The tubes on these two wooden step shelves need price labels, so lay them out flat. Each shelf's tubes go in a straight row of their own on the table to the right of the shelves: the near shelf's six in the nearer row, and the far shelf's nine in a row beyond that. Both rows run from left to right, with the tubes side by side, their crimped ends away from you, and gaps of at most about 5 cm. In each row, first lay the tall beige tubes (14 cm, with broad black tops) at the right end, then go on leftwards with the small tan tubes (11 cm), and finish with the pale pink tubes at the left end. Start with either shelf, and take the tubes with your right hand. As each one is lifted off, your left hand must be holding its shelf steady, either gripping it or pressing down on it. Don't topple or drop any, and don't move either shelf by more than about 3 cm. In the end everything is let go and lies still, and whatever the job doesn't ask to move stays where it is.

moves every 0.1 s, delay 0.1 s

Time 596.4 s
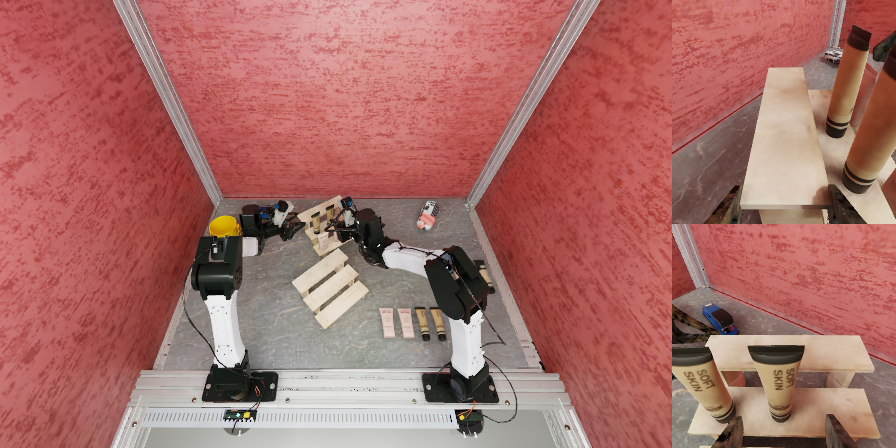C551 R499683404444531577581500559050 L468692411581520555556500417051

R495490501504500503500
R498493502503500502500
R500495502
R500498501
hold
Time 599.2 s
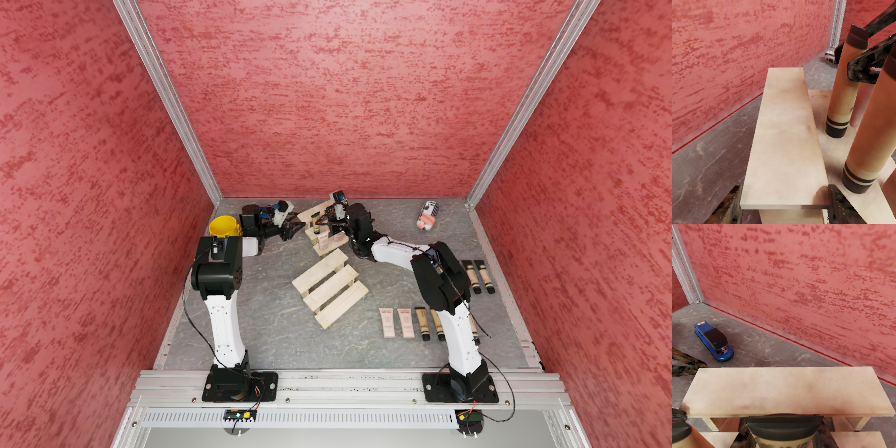C551 R492683413445526580582500557033 L468692411581520555556500417051

R500498499
R500494499
R502488498
R503482495
R504483495
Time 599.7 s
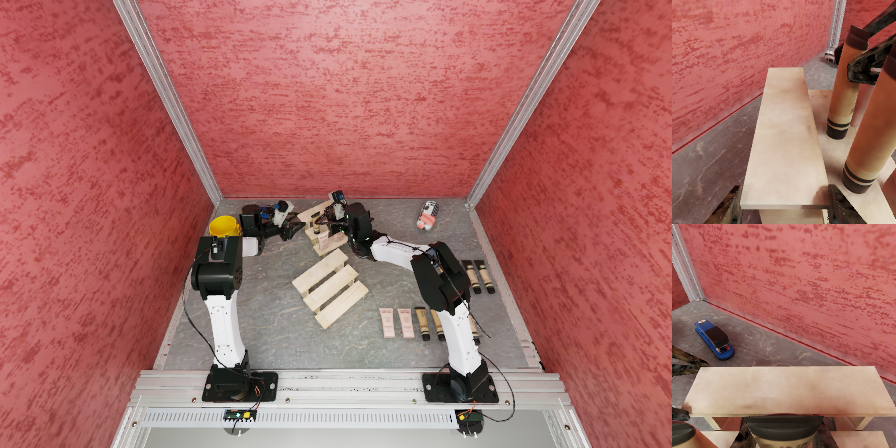C551 R492683413445527579582500557033 L468692411581520555556500417051

R504483495
R503483496
R504483496
R504483496
R503483496
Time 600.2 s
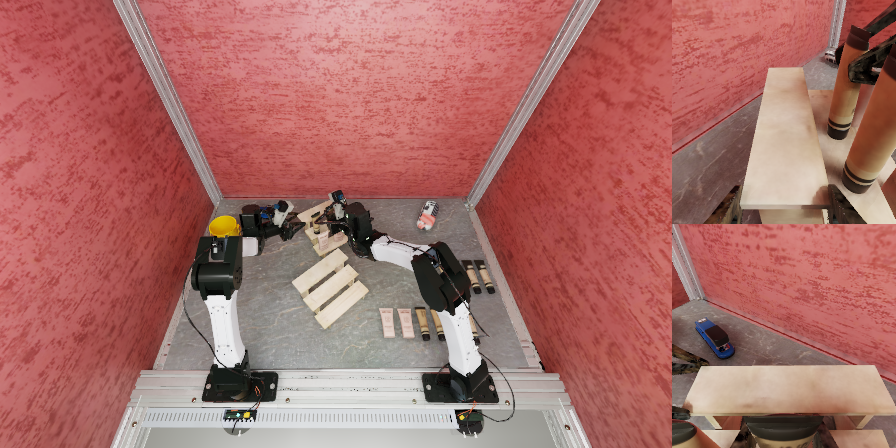C551 R492683412445528579582500557033 L468692411581520555556500417051

R503483497
R502484498503500502490
R501487500503500503490
R501492500503500502490
R500497501
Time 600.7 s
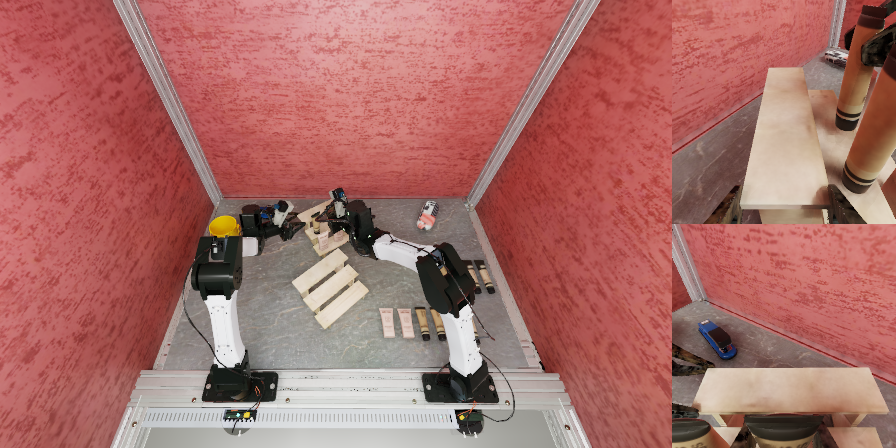C551 R493679411445528579582500557033 L468692411581520555556500417051

hold
R500497502
R500498502
hold
hold
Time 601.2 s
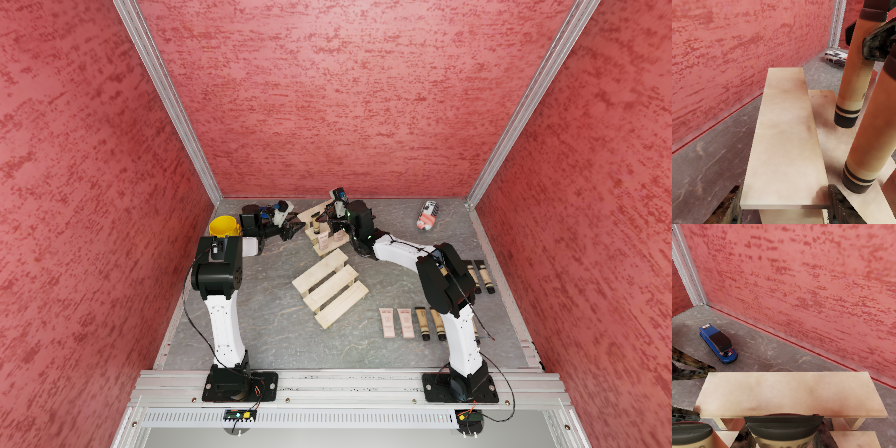C551 R493678411445526579582500557033 L468692411581520555556500417051

R501503501
R501503500
R501503500
R501504500
R501503501
R501502500
R500502501
R502491503
R503479505
R509466505
R513452505
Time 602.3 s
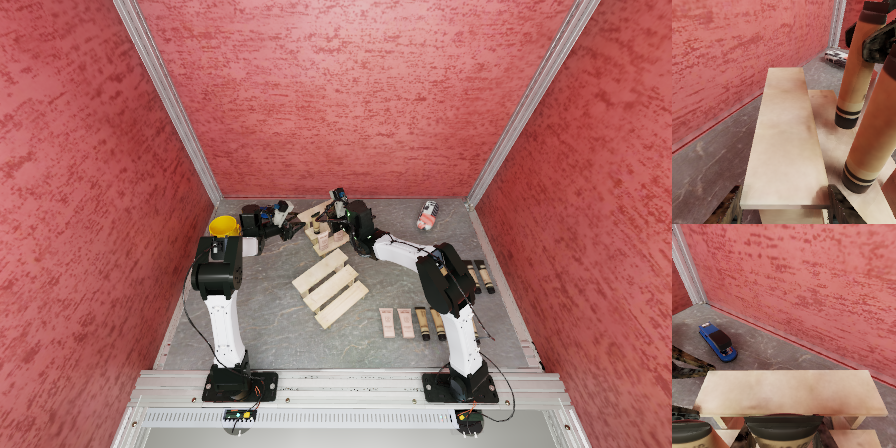C551 R493678411445528579582500557033 L468692411581520555556500417051

R525448502
R533449499
R538461493
R540478488
R540496484494499497490
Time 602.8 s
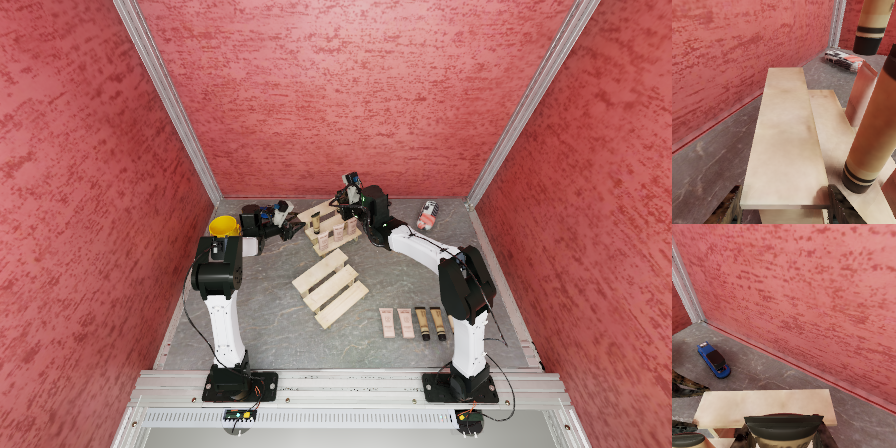C551 R506660411446523581583501556033 L468692411581520555556500417051

R540505484489500495490
R539508483485501494490
R540509480481502493490
R540513478479503493490
R541518477476504492490
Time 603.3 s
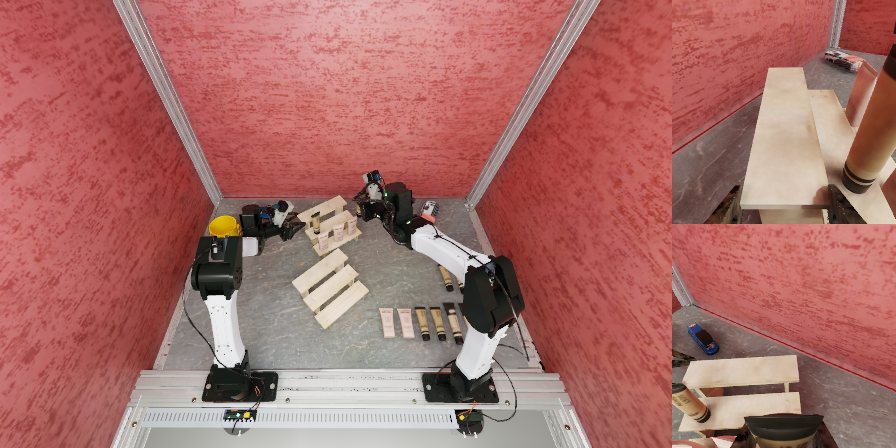C551 R522661407451538578585504552033 L468692411581520555556500417051

R541522477475504492490
R540522477475505493490
R540518476476505493490
R539515475477505494490
R538513475477504494490
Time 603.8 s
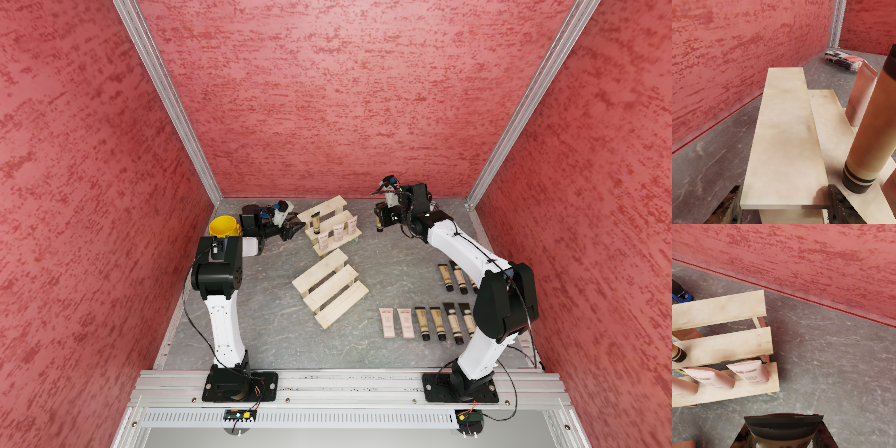C551 R538670400462564567590508543033 L468692411581520555556500417051

R538514474477504494490
R537517473477504494490
R537521472476504494490
R536526472475504493490
R535528473475504493490
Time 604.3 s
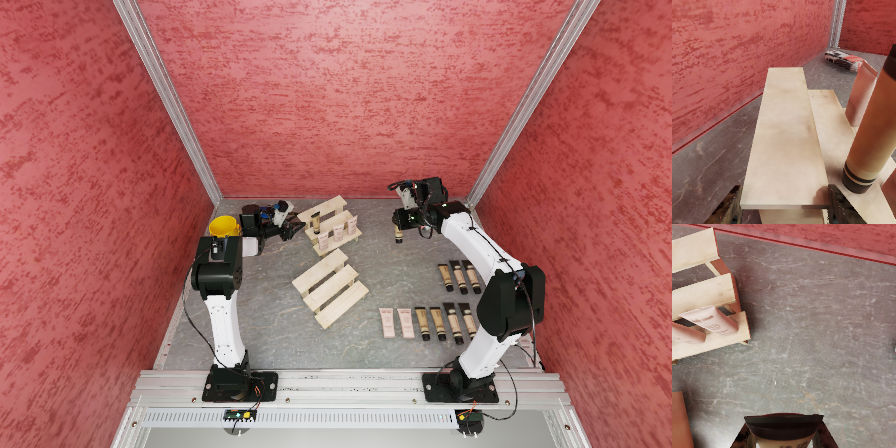C551 R552673395472579555594510534033 L468692411581520555556500417051

R534534474474504493490
R535539473472504493490
R535540472471504492490
R535538472472504492490
R534537471472504492490
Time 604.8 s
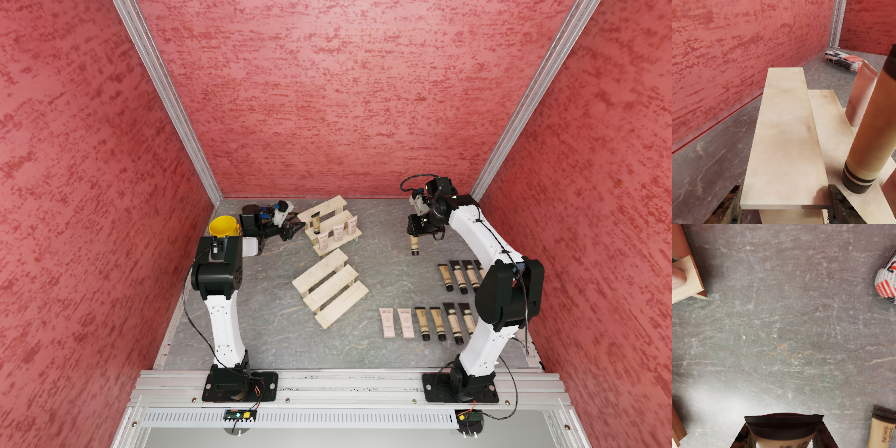C551 R567684388482593533597510523033 L468692411581520555556500417051

R534537471473504492490
R533538471472504492490
R533539471472504492490
R531540471472504492490
R530540471472505493490
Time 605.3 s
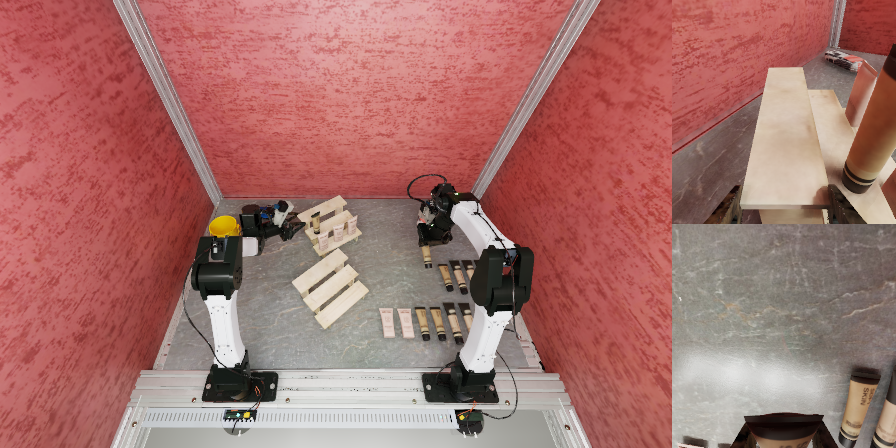C551 R579696383492599508599506513033 L468692411581520555556500417051

R527540471472505493490
R524538473472505493490
R516528475477503494490
R512525476480502496490
R509521477483502497490
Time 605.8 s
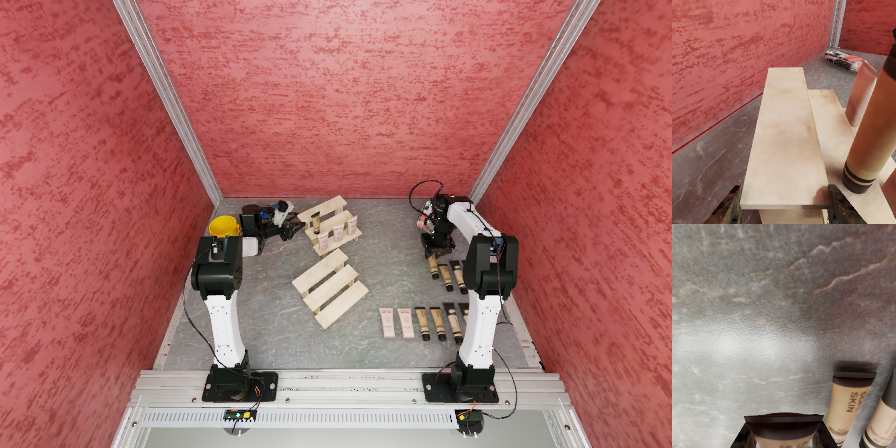C551 R586709380499599489600502508033 L468692411581520555556500417051

R508521479485503497490
R508521480485503497490
R507516481487502498490
R505515483488502499490
R505514484490502499490
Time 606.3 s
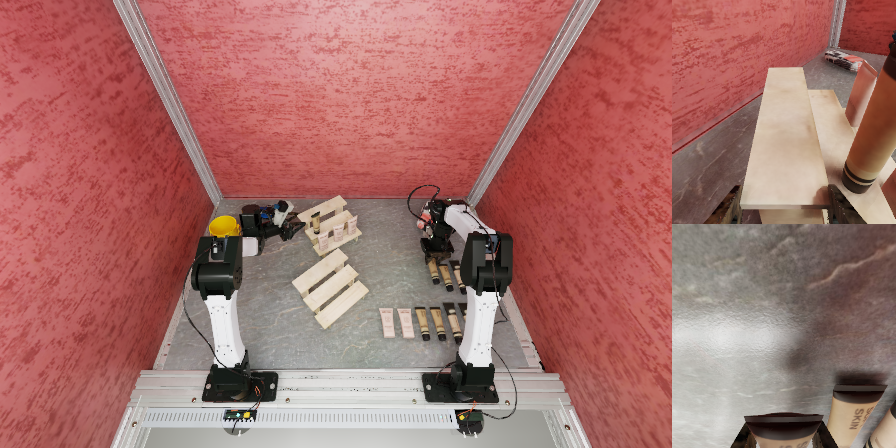C551 R588715379501598483600500506033 L468692411581520555556500417051

R504516484490501499490
R503517483490501499490
R503519480488501499490
R503520479488501499490
R503517479488501499490
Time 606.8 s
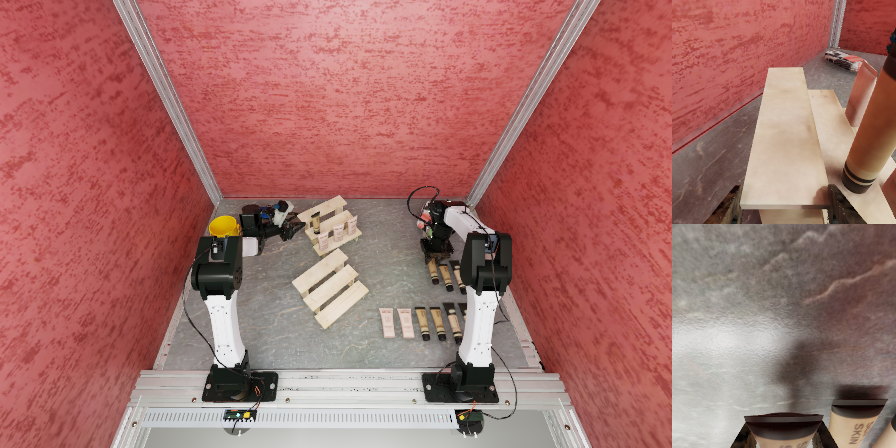C551 R588717380501599484600500506033 L468692411581520555556500417051

R503514479488501499490
R503511480489501499490
R503510479489501499490
R503510479488501499490
R502509479488501499490
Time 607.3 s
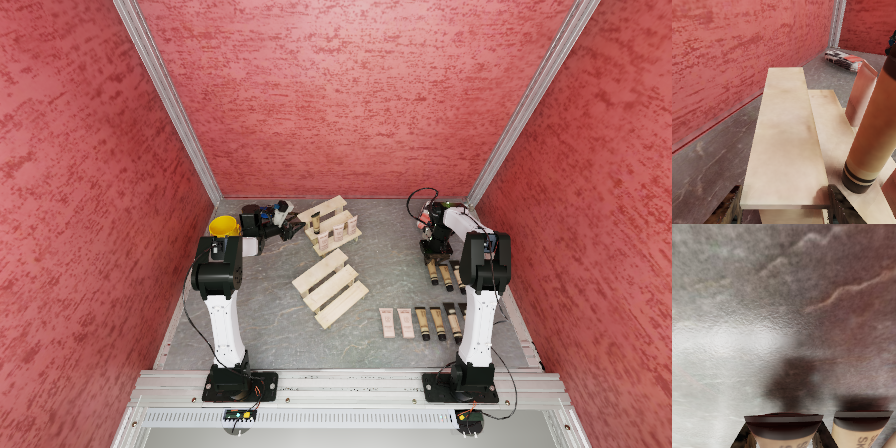C551 R588719380501599484600500506033 L468692411581520555556500417051

R502507480489501500490
R502505484491501500490
R501501490495501500490
R500499494
R500499497
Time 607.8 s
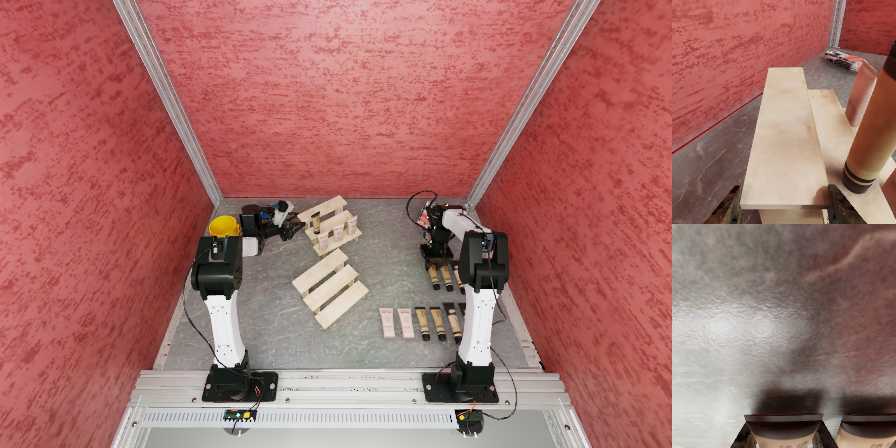C551 R589721375502597475600500505033 L468692411581520555556500417051

hold
hold
hold
hold
hold
R500499501500500500514
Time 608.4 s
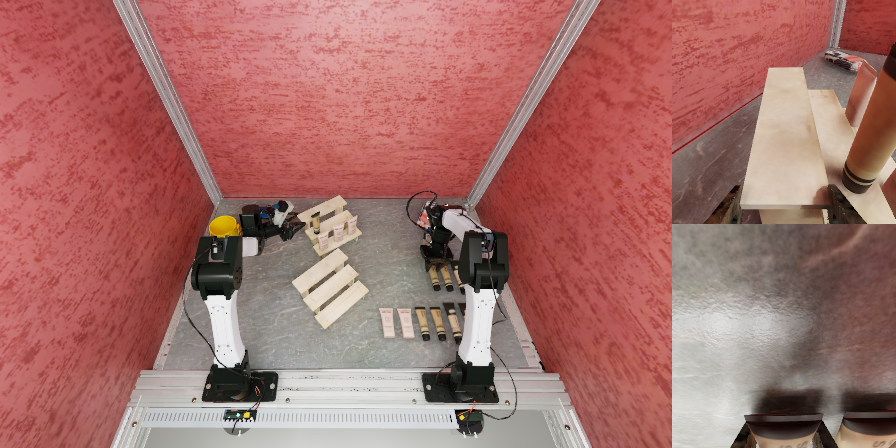C551 R589721374502597474600500505033 L468692411581520555556500417051

R500499501500500500508
R500487501500500500505
R500476502
R497463504505499501500
R495455505508498502500
